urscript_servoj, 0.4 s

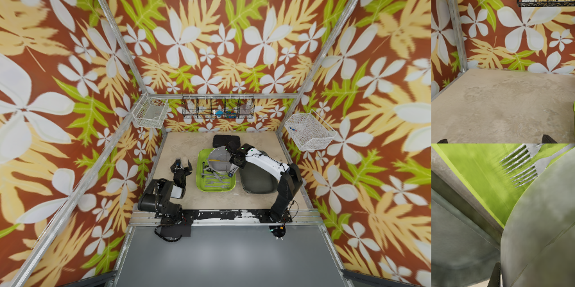R joints 41 102 88 -66 11 -108, 301 -85 137, 26 -4 -97, 52 85 10, 8. L joints -7 85 7 68 -18 -3, 339 313 111, 97 19 -18, 19 -98 -1, 93. Camera -119 64 893, 63 0 -78, -1 -100 0
servoj([0.7228, 1.7804, 1.5371, -1.1442, 0.1976, -1.8813]) # right
rq_move(234) # right
servoj([-0.1261, 1.4816, 0.1138, 1.1916, -0.3110, -0.0524]) # left
rq_move(0) # left

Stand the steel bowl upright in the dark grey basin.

servoj([0.6882, 1.6700, 1.5179, -1.0961, 0.0703, -1.9174]) # right
rq_move(255) # right
